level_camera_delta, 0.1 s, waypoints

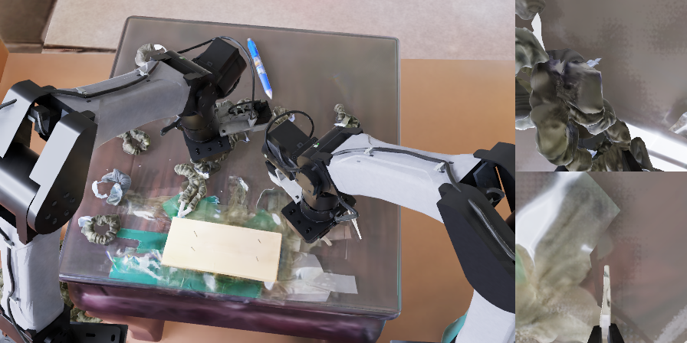R 96 830 303, 3 100 1, 78 -3 63, 6. L -84 815 443, 8 99 12, 31 9 -95, 34. Camera 843, 0 90 44, 100 0 0

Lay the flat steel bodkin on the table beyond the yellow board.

R496495498497500504496 L500492497497500500495
